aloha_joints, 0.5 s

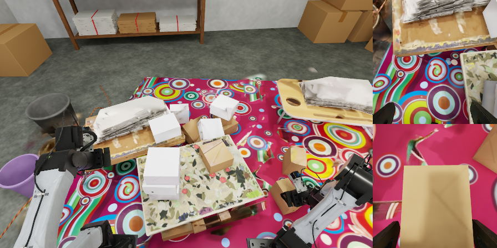R joints -50 123 39 9 -32 -63, 263 -484 111, 54 18 -82, 30 -96 -1, 86. L joints 13 55 57 -58 0 0, 243 364 424, 55 13 -82, 22 -98 0, 92. Camera -128 1 1026, 68 3 -73, 3 -100 -2
[0.220, 0.966, 1.001, -1.007, -0.001, -0.004, 1.00, -0.872, 2.151, 0.678, 0.154, -0.558, -1.093, 0.94]

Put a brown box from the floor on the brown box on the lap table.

[0.220, 0.966, 1.001, -1.007, -0.001, -0.004, 1.00, -0.870, 2.154, 0.677, 0.157, -0.536, -1.087, 0.85]
